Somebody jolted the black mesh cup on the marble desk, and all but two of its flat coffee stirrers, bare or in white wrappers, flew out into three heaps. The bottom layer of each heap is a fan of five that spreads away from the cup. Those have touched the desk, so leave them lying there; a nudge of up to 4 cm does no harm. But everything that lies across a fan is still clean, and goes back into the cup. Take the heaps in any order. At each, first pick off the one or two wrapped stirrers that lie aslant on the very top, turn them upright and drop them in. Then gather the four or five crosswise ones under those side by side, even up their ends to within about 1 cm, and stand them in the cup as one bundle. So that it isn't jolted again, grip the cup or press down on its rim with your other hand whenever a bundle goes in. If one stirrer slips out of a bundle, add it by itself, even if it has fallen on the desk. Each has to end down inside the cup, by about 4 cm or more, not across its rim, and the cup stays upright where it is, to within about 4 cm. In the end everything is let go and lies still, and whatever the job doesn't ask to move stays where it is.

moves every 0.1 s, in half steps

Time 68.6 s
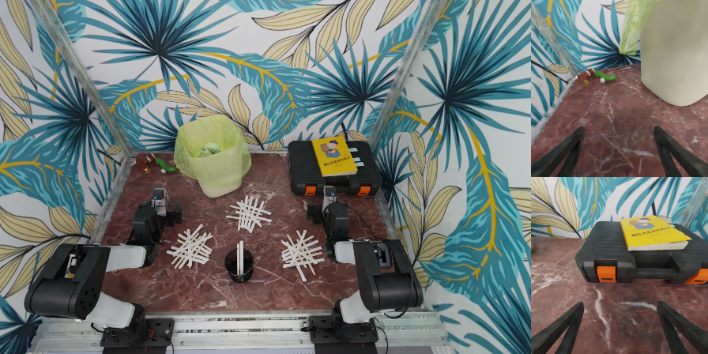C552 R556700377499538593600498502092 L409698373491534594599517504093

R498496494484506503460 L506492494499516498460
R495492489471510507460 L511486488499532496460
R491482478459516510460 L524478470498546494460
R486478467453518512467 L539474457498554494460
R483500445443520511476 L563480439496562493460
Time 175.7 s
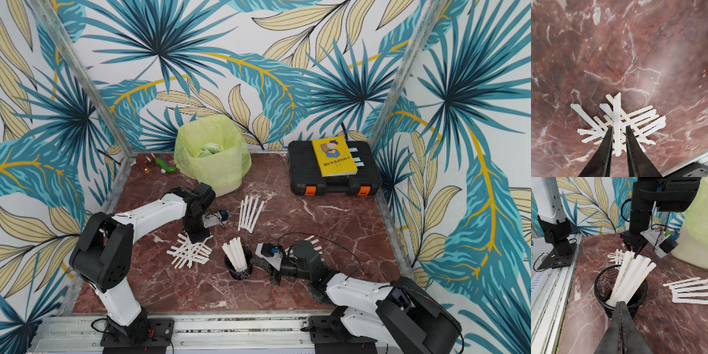C552 R491695317407529523525501597000 L444715344500600499550500413019

R499514496 L505526509
R501516496 L502520506
R502518493 L501520502
R503524491 L500520500
R505530490 L498520501
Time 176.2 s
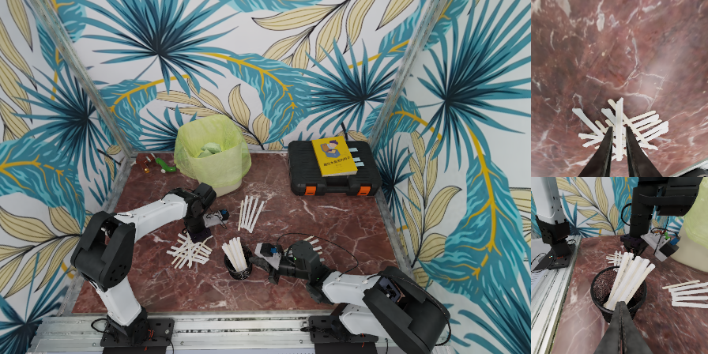C552 R489696318406526524525499597000 L444716345500600500550500413019

R507530488 L498516499
R510530484494500495500 L498510499
R512530484492500494500
R512530484492500494500
R512530484492500494500
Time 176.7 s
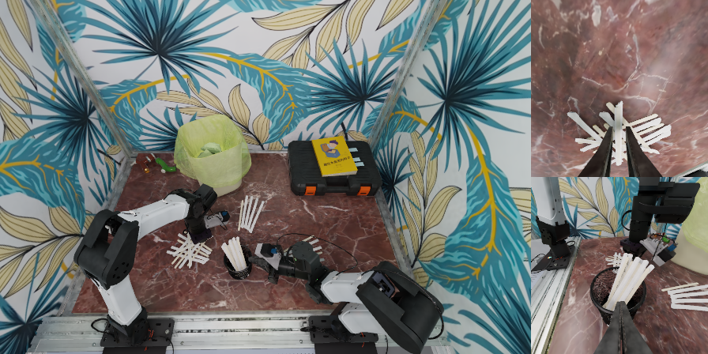C552 R489696318406524525525498597000 L444718345500600499550500413019

R512530484492500494500
R508530485491498492500
R507528488489498493500
R505528490489498493500
R505528490489498493500
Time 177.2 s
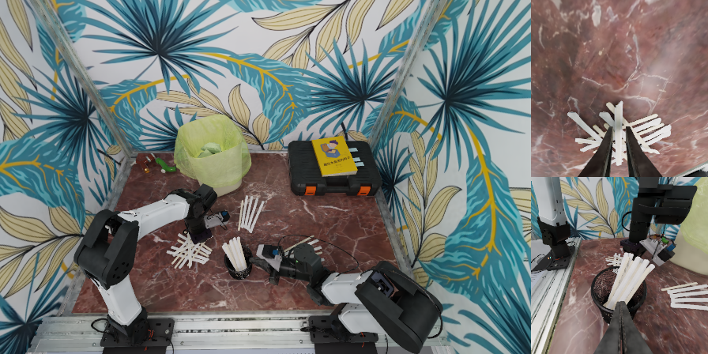C552 R490696318406522525525498597000 L444718345500600499550500413019

R505526490491498492500
R505524490491498492500
R505524490491498492500
R505524490491498492500
R505524490491498492500
R505524490491498492500
R505524490491498492500
R505524490491498492500
R505524490491498492500
R505524490491498492500
R505524490491498492500
R505524490491498492500 L501508502
R505524490491498492500 L499518502
R505524490491498492500 L499522502
R505524490491498492500 L499524504
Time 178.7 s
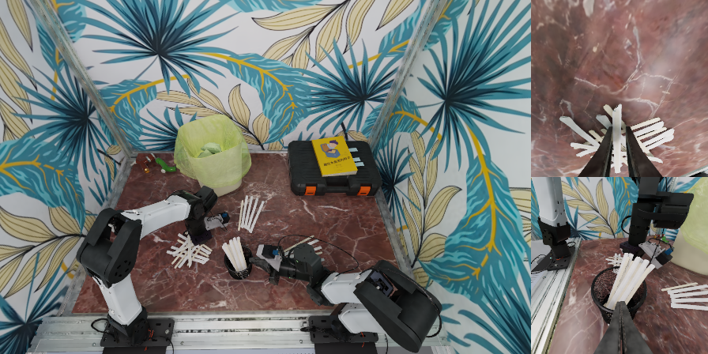C552 R490696318406522525525498597000 L444720344499600498550499413019

R505524490491498492500 L502514508
R505524490491498492500 L502512508
R505524490491498492500 L502512506502502499481
R505524490491498492500 L501512504500500500481
R505524490491498492500 L501512504500500500492
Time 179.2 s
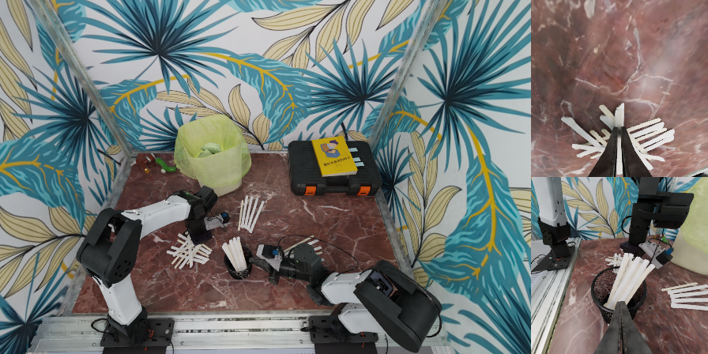C552 R490696318406522525525498597000 L444720344499600498550499413007

R505524490491498492500 L502512506502500499493
R505524490491498492500 L501512504502500499493
R505524490491498492500 L501512502
R505524490491498492500 L501462502
R505524490491498492500 L501414502
R505524490491498492500 L502416506
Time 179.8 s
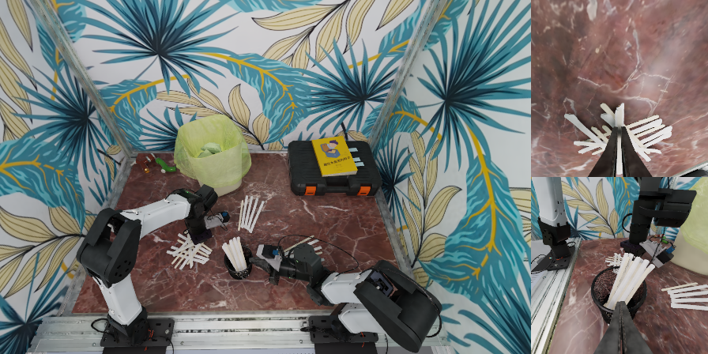C552 R490696318406522525525498597000 L444717345499600498550499413007

R505524490491498492500 L501426504
R505524490491498492500 L496452495
R505524490491498492500 L495464491
R505524490491498492500 L499464496
R505524490491498492500 L500464500
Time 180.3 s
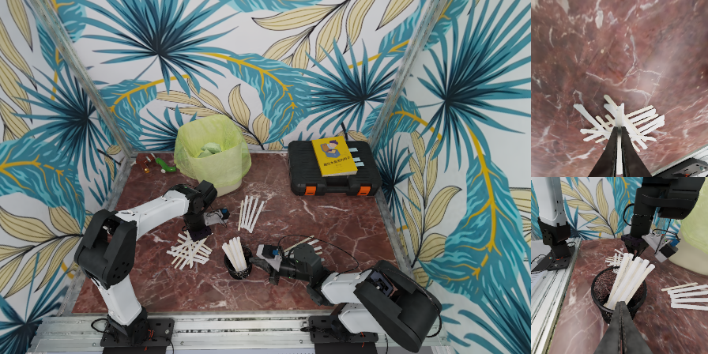C552 R490696318406522525525498597000 L444713344498600497550498413007

R505524490491498492500 L501468504
R505524490491498492500 L502476506
R505524490491498492500 L501490502
R505524490491498492500
R505524490491498492500
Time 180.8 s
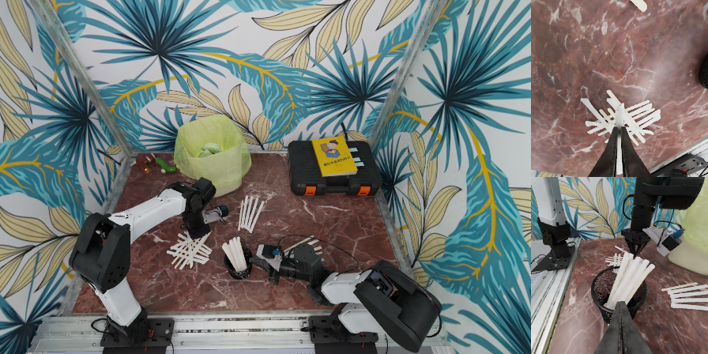C552 R490696318406522525525498597000 L444710345499600499550500413007

R505524490491498492500
R505524490491498492500
R505528490491498492500 L509474501507496489493
R505530490491498492500 L517444501516494478493
R505530490491498492500 L519442501518494478493
R504524493494498494500 L529434498521490473494
R504524493494498494500 L536440493520488469494
